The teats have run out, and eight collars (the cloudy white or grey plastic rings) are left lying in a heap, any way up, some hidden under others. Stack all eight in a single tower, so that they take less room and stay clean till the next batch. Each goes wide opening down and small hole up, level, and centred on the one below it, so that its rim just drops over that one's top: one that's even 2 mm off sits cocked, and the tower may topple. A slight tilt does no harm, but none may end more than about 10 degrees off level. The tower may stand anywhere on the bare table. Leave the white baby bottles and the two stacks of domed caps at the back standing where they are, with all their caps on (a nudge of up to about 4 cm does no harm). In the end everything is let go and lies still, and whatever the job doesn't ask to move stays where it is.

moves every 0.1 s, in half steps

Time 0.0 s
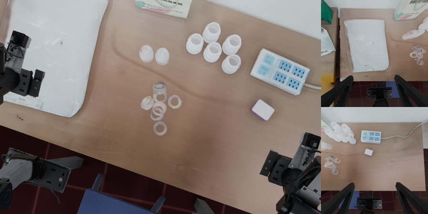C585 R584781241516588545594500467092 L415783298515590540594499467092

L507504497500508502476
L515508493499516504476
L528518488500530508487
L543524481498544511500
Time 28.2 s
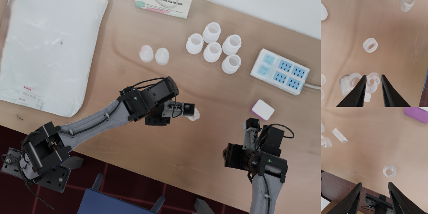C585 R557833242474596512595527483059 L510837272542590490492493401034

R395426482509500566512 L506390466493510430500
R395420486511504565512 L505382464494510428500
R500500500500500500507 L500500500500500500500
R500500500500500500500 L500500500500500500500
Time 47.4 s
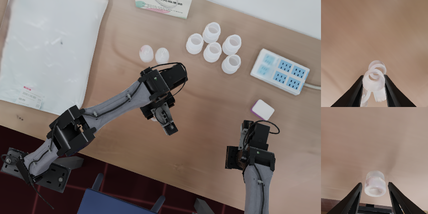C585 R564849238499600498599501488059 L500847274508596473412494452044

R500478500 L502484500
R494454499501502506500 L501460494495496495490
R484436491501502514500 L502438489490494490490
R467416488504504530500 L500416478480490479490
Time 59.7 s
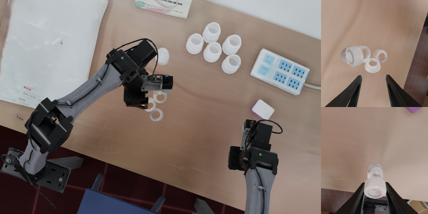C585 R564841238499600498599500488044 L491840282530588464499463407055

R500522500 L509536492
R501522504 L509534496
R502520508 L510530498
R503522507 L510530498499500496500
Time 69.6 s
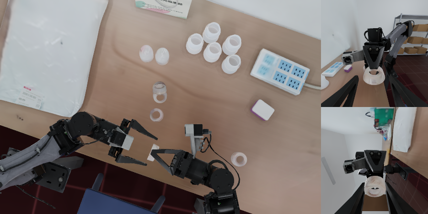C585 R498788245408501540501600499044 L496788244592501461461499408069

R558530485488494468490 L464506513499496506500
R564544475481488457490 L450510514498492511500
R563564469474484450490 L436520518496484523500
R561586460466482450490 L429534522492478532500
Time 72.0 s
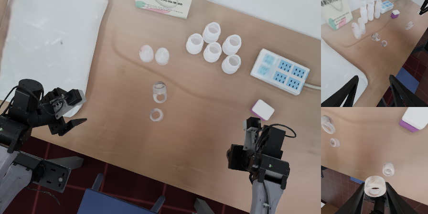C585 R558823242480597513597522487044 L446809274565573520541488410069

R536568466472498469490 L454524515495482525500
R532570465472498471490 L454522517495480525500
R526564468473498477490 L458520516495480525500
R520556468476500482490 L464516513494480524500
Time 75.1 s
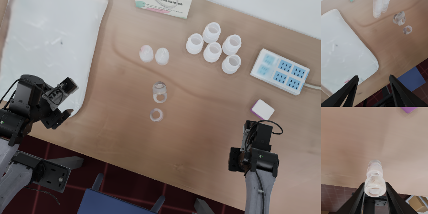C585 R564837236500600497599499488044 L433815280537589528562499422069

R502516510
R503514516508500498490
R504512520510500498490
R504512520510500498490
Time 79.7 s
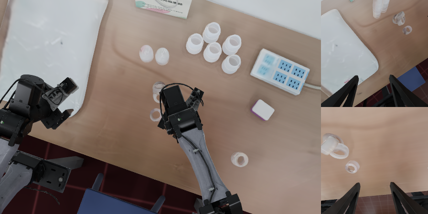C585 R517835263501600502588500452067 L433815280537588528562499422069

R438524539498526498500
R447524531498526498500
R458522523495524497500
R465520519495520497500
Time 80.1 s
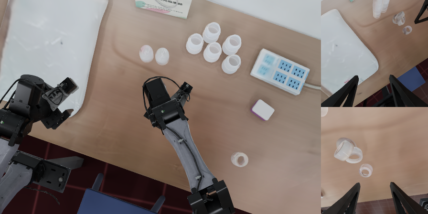C585 R506839270500600503581502442067 L433815280537588528562499422069

R472518514495518497500
R481518506493514495500
R490514502493510495500
R492514502493508495500
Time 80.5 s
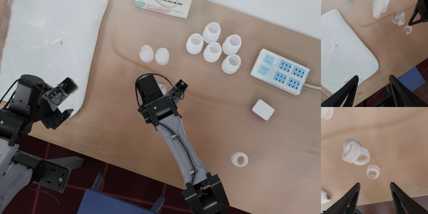C585 R502840273500600504578502437067 L433815280537588528562499422069

R494514499493508495500
R490514500493508495500
R488516500493508495500
R490516500493506495500
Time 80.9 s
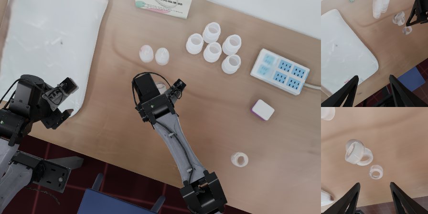C585 R499841274500600504576503435067 L433815280537588528562499422069

R495514497493506495500
R501512494493504495500
R503510493493502495500
R503510493493500495500
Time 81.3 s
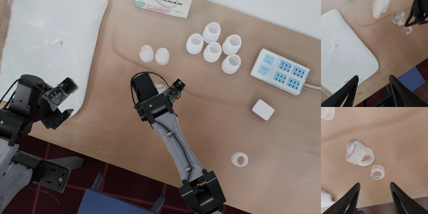C585 R499842274500600504574503433067 L433815280537588528562499422069

R503510493493500493500
R503510493493500495500
R505510493493500495500
R507508493495500495500
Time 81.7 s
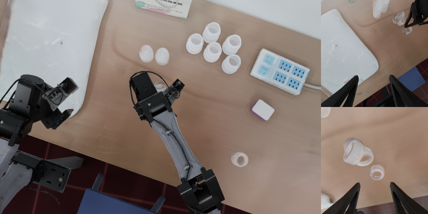C585 R499843274501600501574500433067 L433815280537588528562499422069

R506502497
hold
hold
hold
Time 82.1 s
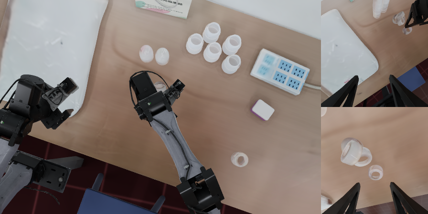C585 R499843273502600500574499433067 L433815280537588528562499422069

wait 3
R500514500
R500526500
R500538498
R500548498498500500500
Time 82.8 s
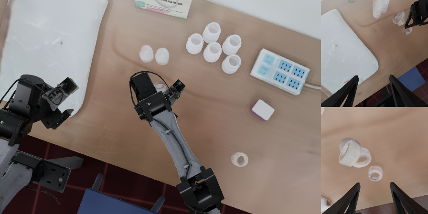C585 R500843273503600500574498433067 L433815280537588528562499422069

R500550500
R499538504
R499532504
R499530504
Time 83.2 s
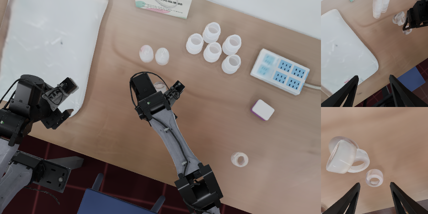C585 R500848273503600499574497433067 L433815280537588528562499422069

R498534502
R500534502
R498530502
R498530502
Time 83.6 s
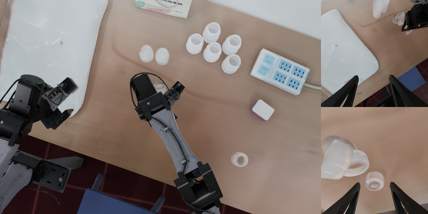C585 R500851273503600499574497433067 L433815280537588528562499422069

R500524502
R500522502
R500520502
R500518502
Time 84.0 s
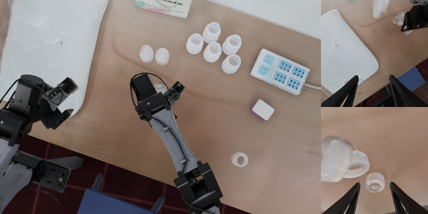C585 R500851273503600499574497433067 L433815280537588528562499422069

R500518500
R500518500
R500514500
R498508502
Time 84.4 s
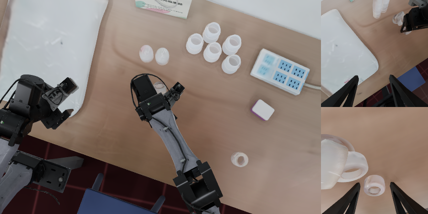C585 R500853272503600499574497433067 L433815280537588528562499422069

R499502504
hold
hold
hold
hold
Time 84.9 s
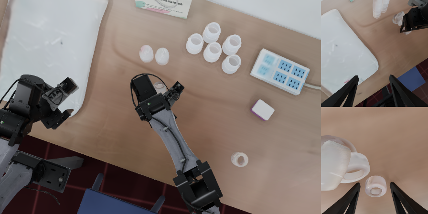C585 R499853273503600500574498433067 L433815280537588528562499422069

R500500498498500500465
R500500498498500500465
R500500498498500500481
R500498498498500500490
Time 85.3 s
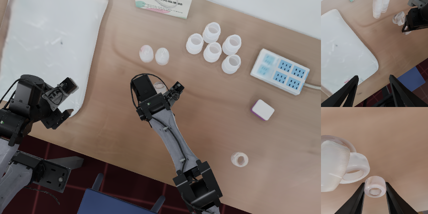C585 R499854273503600500574498433044 L433815280537588528562499422069

R500498498498500500490
R500498498498500500490
R499486496
R499474496
R511446492500496500490
R522420488500492500490
R548398474502482500490
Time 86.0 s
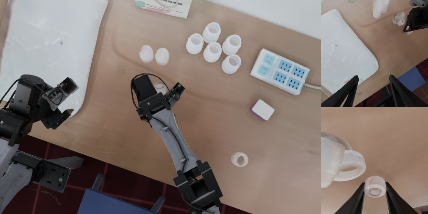C585 R501852271504600497575495435044 L433815280537588528562499422069

R569374466505476503490
R584378459507472505490
R590404448505472503490
R577440446500472500490
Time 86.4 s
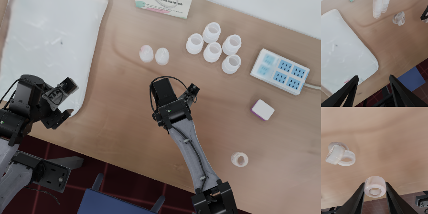C585 R513838267502600500581498442044 L433815280537588528562499422069

R573460447500472498490
R574464449502472500490
R576458451504474501490
R579452456509474502490
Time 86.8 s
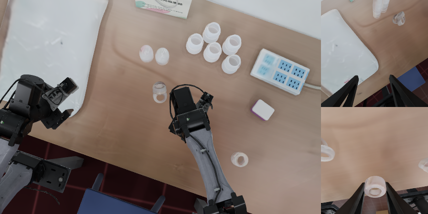C585 R525836259503600496587495450044 L433815280537588528562499422069

R577454458509472502490
R577458456509472502490
R577464456509470502490
R578466452506470501490
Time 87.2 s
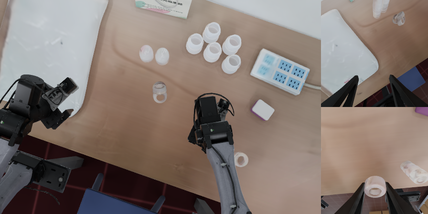C585 R538832253502600498591497458044 L433815280537588528562499422069

R574468453506470501490
R574474453506468501490
R574480449506468501490
R564482453504468501490
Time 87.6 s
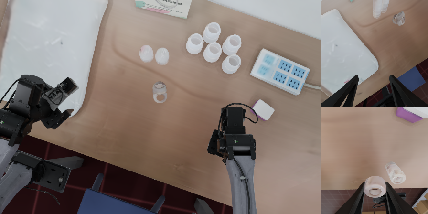C585 R551831246502600498594498467044 L433815280537588528562499422069

R556484461506470501490
R544486467506470501490
R537490468506474501490
R530488476506476501490
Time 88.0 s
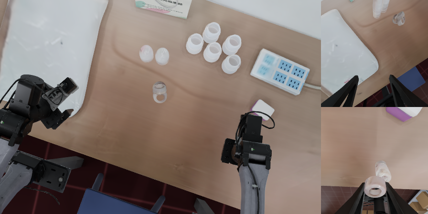C585 R559831242502600498597498476044 L433815280537588528562499422069

R519486482508480500490
R516488487508482500490
R512490488508486500490
R514492489510488500490
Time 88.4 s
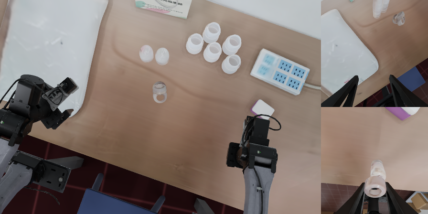C585 R562832240501600497598498482044 L433815280537588528562499422069

R512492489510488500490
R511490494512490500490
R506490501514492499490
R503492506514494497490
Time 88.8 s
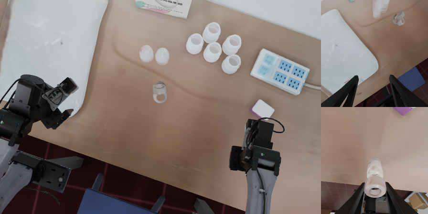C585 R564833237501600495599499486044 L433815280537588528562499422069

R502490508514494497490
R502488508514496497490
R502488508514496497490
R502486508514496497490
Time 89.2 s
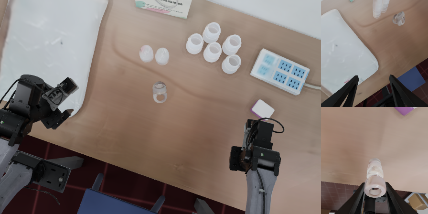C585 R564833237501600496599499487044 L433815280537588528562499422069

R502486508512496498490
R502486508512498498490
R501494506506498501490
hold
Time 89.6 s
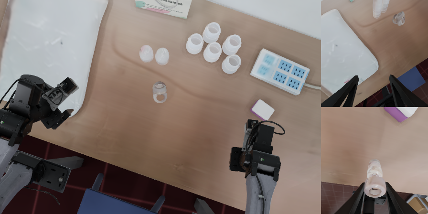C585 R564831238502600501599498488044 L433815280537588528562499422069

hold
hold
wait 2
R500508498
R500512498
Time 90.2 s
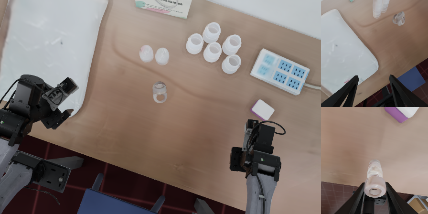C585 R564832238501600501599499489044 L433815280537588528562499422069

R500518498
R500518500
R500516502
R501514504
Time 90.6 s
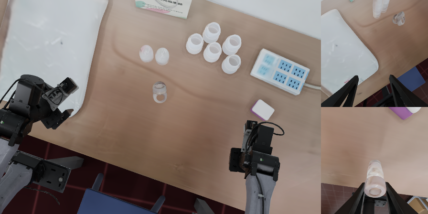C585 R564834237501600501599499489044 L433815280537588528562499422069

R501516504
R501514504
R500514502
R501510504
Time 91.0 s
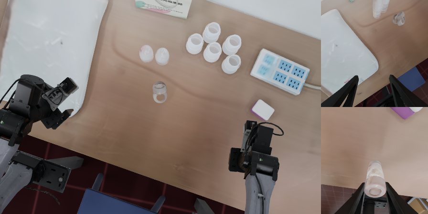C585 R564835237501600501599499489044 L433815280537588528562499422069

R500508500
R500506500
R500506500
R500506500
R500506500
R500506500
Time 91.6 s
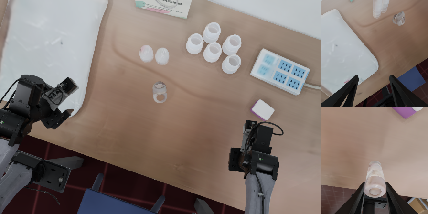C585 R564836238501600501599499489044 L433815280537588528562499422069

hold
hold
hold
hold
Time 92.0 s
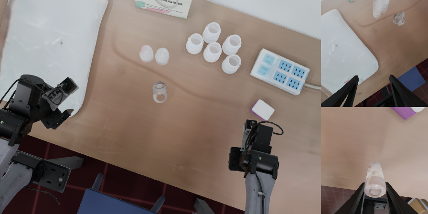C585 R564836238501600501599499488044 L433815280537588528562499422069

R500500500500502498519
R500500500500502498519
R502500500500502500513
hold
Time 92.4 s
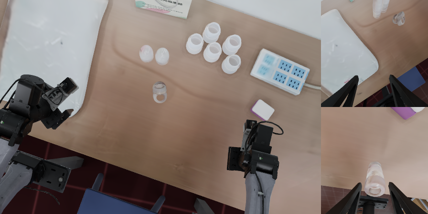C585 R564836238501600501599499488061 L433815280537588528562499422069

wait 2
R500490500500500498507
R500480500500500500507
R500456500
R502434498
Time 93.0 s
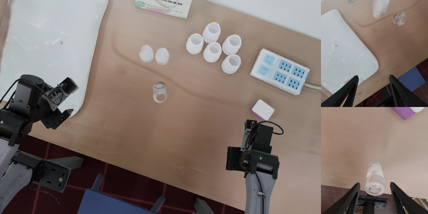C585 R564835238501600501599499488067 L433815280537588528562499422069

R489416506504500499500
R477410507508498498500
R452424515512496500500
R432434526518494500500
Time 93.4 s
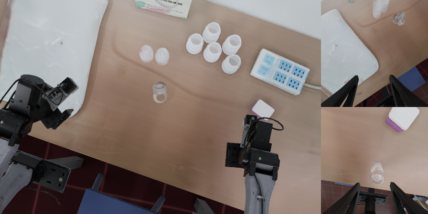C585 R561826242502600506600499491067 L433815280537588528562499422069

R443450519516496501500
R444466525518500500500
R440478538523500502500
R437482545525498501500
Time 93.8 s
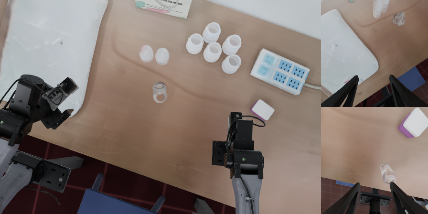C585 R551824245501599510600500496067 L433815280537588528562499422069

R435492553529500501500
R436500557529502501500
R430508560527502501500
R431512564526502499500
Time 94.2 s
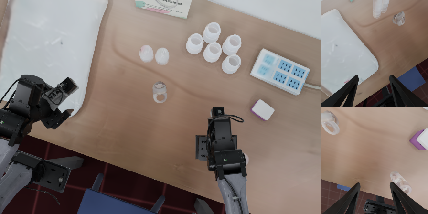C585 R539825252498598520600502499067 L433815280537588528562499422069

R434516568526502499500
R434520568526502497500
R455510553522504498500
R456508557524504497500
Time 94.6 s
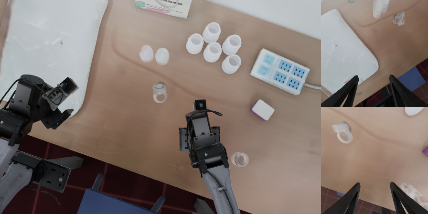C585 R529829258497596526600502502067 L433815280537588528562499422069

R453510560526504497500
R438518567526500497500
R451512554522502498500
R454512558524502499500
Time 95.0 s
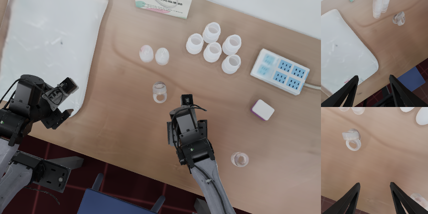C585 R521834264497594533600502505067 L433815280537588528562499422069

R451508564528502499500
R440514571530500498500
R454510556524500499500
R460502557525502501500
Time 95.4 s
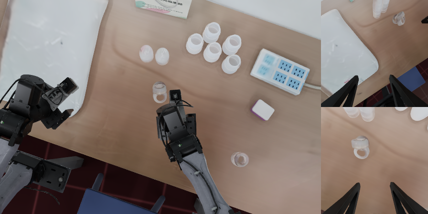C585 R513839270496592539600501507067 L433815280537588528562499422069

R466494557527504501500
R462498554526502499500
R461498550524500499500
R466492547523502502500
